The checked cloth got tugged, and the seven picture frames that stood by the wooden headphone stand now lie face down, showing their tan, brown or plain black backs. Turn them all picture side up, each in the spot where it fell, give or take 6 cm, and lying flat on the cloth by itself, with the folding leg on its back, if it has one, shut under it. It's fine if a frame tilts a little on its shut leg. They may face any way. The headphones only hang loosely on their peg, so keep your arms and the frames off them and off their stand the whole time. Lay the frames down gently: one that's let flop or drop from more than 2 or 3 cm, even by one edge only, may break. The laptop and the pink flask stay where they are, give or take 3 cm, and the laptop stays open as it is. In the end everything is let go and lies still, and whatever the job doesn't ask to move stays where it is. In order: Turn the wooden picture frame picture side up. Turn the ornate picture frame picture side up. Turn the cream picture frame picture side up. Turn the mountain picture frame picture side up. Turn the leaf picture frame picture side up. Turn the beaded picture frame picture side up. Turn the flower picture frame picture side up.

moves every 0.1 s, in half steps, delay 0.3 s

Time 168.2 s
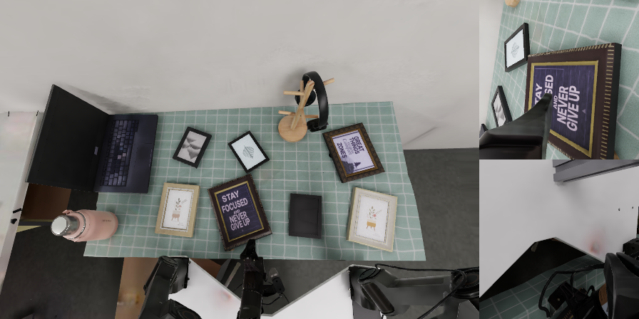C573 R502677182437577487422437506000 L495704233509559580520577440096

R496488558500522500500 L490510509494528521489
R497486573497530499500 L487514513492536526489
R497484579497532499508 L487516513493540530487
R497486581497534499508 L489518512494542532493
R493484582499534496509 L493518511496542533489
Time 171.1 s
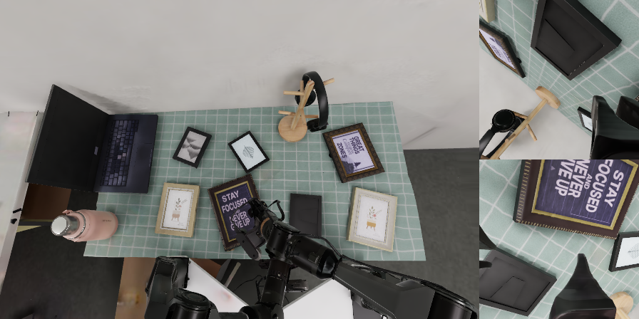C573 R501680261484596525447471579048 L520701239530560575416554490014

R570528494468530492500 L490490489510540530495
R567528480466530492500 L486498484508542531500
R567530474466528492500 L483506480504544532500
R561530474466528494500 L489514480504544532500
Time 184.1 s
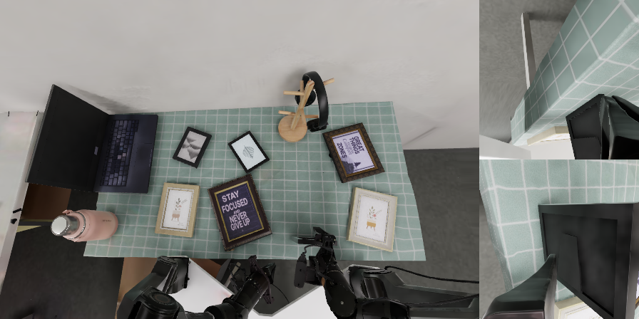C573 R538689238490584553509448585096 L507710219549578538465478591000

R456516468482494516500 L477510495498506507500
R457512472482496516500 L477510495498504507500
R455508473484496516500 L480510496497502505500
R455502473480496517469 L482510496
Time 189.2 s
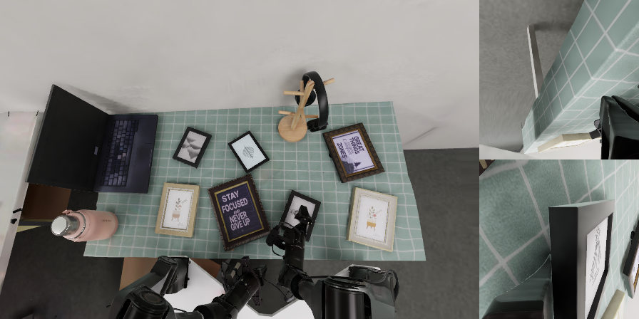C573 R531711257522564574528423558096 L501711218548580534472477593000

R503496470502502493500
R506488473501502491500
R508490479501502491500
R510482486502502493500
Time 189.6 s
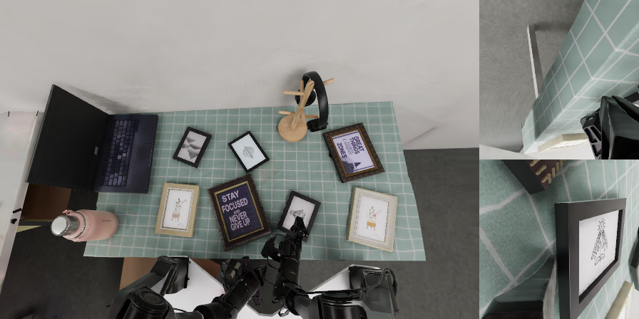C573 R528711249522565573529424559096 L501711218548580534472477593000

R510478492503502495500
R509476495503502495500
R511478494503502495500
R511478494503500495500
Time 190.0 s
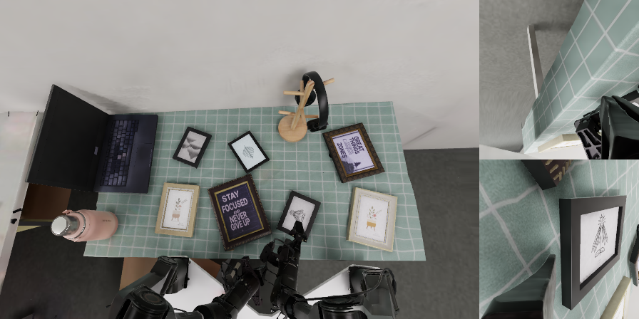C573 R527709246523565573528424559096 L501711218548580534472477593000

R511478494503500495500
R511478494502500493500
R511486496502502493500
R512492498502502493500
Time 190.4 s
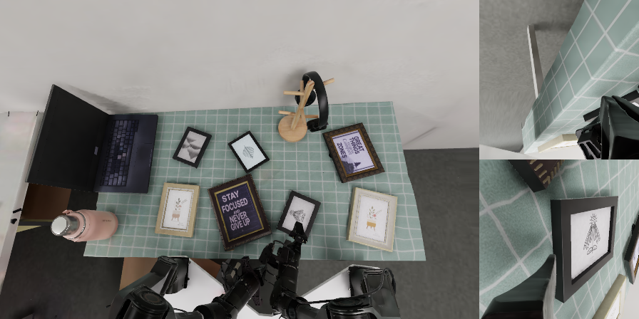C573 R526706245523565573528424559096 L501711218548580534472477593000

R512496498
R512496498
R512496498
R512498498
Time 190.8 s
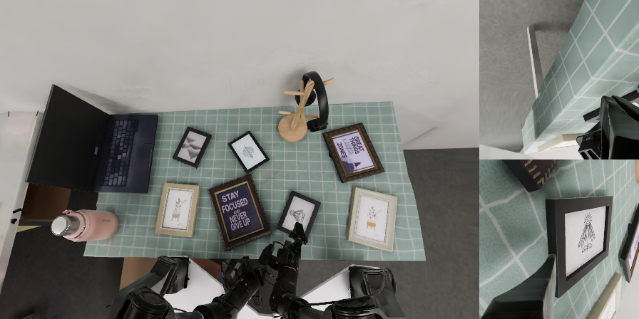C573 R526704245523564573527424558096 L501711218548580534472477593000

R510498499
R508498499
R506500500
R506500500
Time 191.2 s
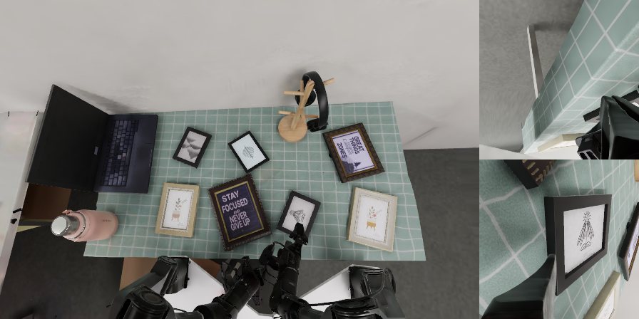C573 R527704244525564573527423558096 L501711218548580534472477593000

R504500501
R504500501
R504500501
hold
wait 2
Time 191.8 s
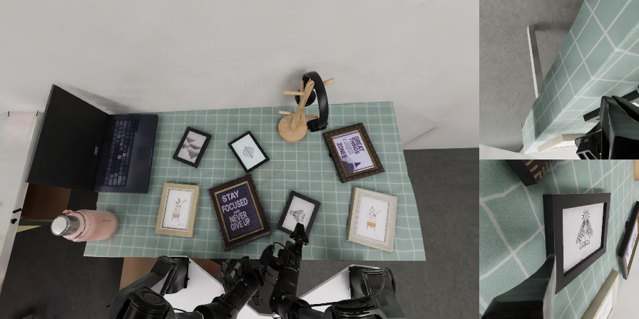C573 R527704244525563573526423558096 L501711218548580534472477593000

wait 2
R508488504499502504500 L495478491496500493518
R513474506499504509500 L489456480491498486518
R515462506499504515500 L485436499491492480540
R512458504500504519500 L480428523492484475540
R516458505500502519500 L467440540495480478540
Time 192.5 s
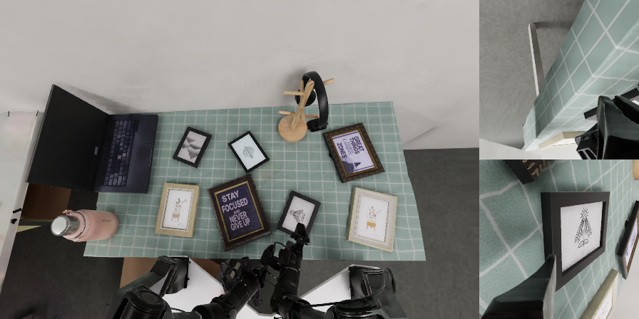C573 R528703244524564573527423558096 L501709217550580533472479594011

R519464506500502519500 L458456539496480482540
R521470508499502517500 L458470533496480489534
R517476507499502515500 L462478525497482491518
R508484506499502511500 L475486519497486492505
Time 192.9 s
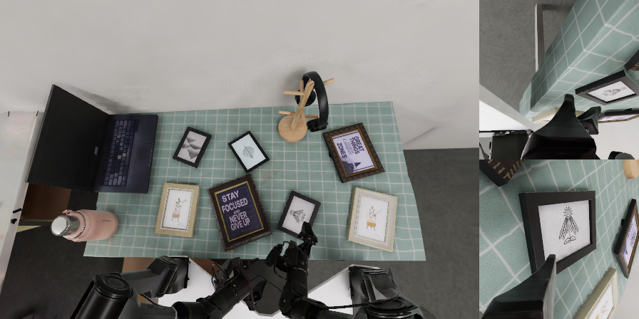C573 R531696245519566572535426558096 L497698218558575532465488593071

R506488504501502508500 L480488517498490494500
R506490504500502506500 L485488518498490494500
R508490506500502506500 L485488518498490494500
R508490506500502506500 L485490518498492494500
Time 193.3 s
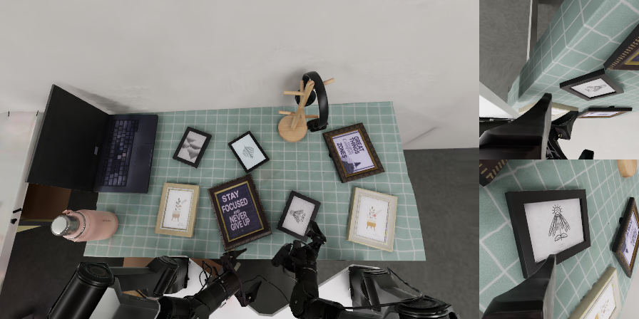C573 R533692246515568572540430558096 L491695222560573534457493590096

R508490506500502506500 L484490516501492496500
R506490504500502506500 L484490516501492496500
R506492504 L486490515501492496500
R504494505 L490494514501494497500
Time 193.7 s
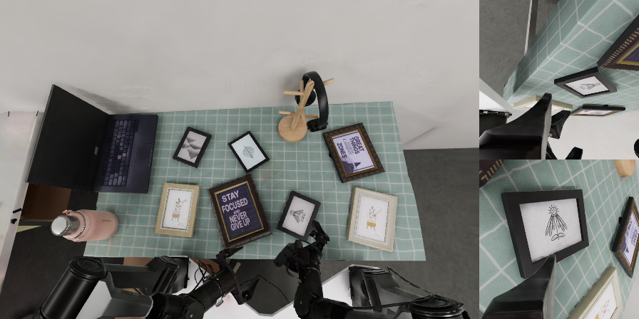C573 R535690246513569572543431558096 L489693223561571534455496589096

R503498503 L495496510
L498498507
L498498507
L498498507
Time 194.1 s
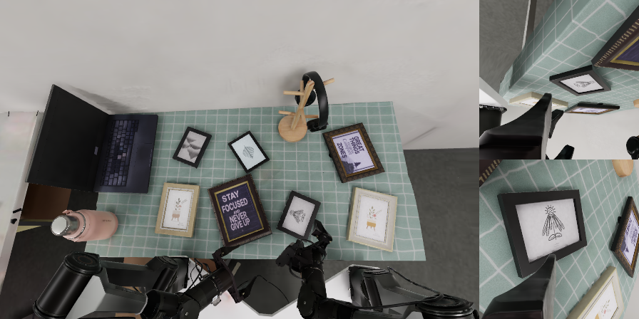C573 R536689246512569572544432558096 L487692224561571535452497588096

L500498506
L499498504
hold
hold
hold
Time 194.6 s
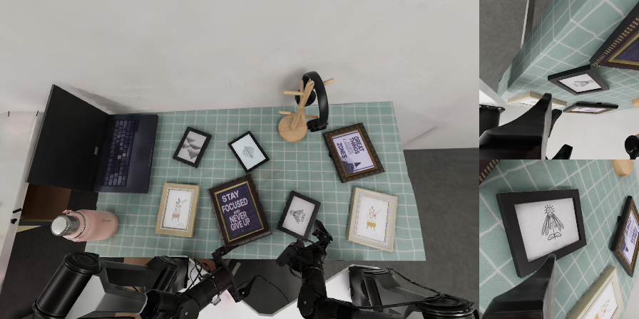C573 R536689246512569572544432558096 L487692225561570536452497587096

hold
hold
hold
hold
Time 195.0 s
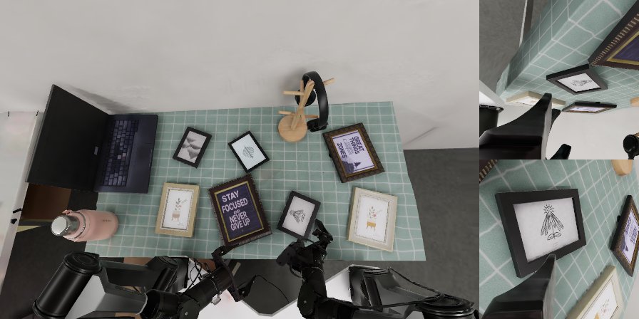C573 R536689246512569572545432558096 L487692225561570537451496587096

hold
hold
hold
hold
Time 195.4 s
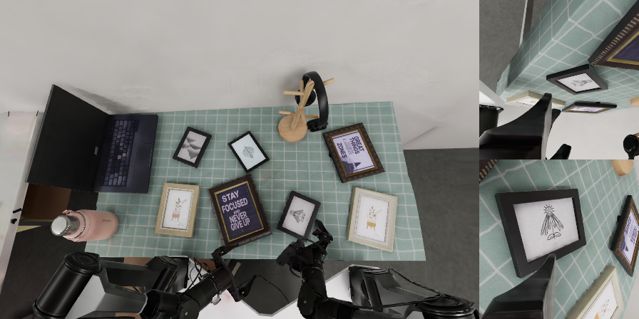C573 R536689246512569572545432558096 L487692225561570537451496587096

hold
hold
hold
hold
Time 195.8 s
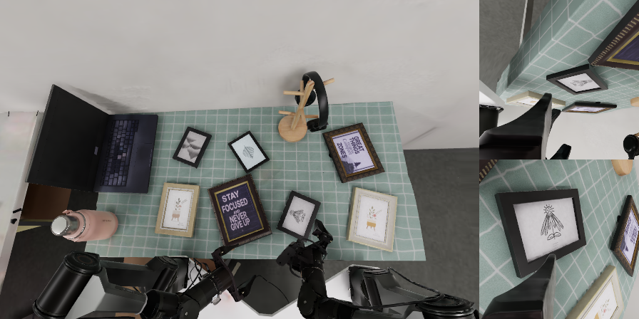C573 R536689246512569572545432558096 L487692225561570537451496587096

done
